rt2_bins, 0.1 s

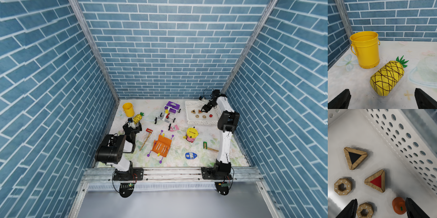R 550 -335 71, 32 27 -91, 73 -68 5, 70. L 360 320 104, 97 13 -20, 13 -99 -3, 92. Camera -138 74 864, 65 -1 -76, -1 -100 1

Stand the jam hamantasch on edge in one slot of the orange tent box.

0 128 128 128 128 128 128 63 128 128 128 128 128 128 0
